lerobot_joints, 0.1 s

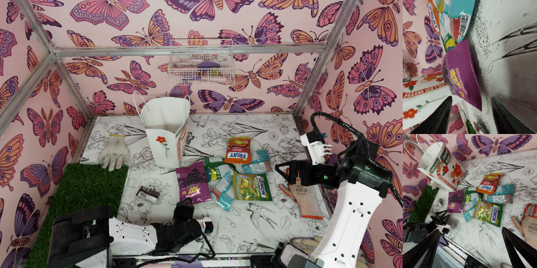R joints -34 66 83 -90 -49 -35, 222 -302 315, 59 52 -62, 31 -85 -43, 94. L joints -76 95 32 14 -50 52, 203 22 49, 84 -22 -50, -48 17 -86, 60. Camera -112 -30 898, 63 -1 -78, -2 -100 0
{"right_j1.pos": -33.7, "right_j2.pos": 65.9, "right_j3.pos": 83.2, "right_j4.pos": -89.8, "right_j5.pos": -49.2, "right_j6.pos": -34.5, "right_grip.pos": 100, "left_j1.pos": -76.3, "left_j2.pos": 94.6, "left_j3.pos": 31.6, "left_j4.pos": 14.5, "left_j5.pos": -49.5, "left_j6.pos": 52.2, "left_grip.pos": 64}

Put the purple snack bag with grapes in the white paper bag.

{"right_j1.pos": -33.7, "right_j2.pos": 65.9, "right_j3.pos": 83.2, "right_j4.pos": -89.8, "right_j5.pos": -49.2, "right_j6.pos": -34.6, "right_grip.pos": 100, "left_j1.pos": -72.4, "left_j2.pos": 99.0, "left_j3.pos": 32.8, "left_j4.pos": 21.1, "left_j5.pos": -45.7, "left_j6.pos": 55.8, "left_grip.pos": 64}
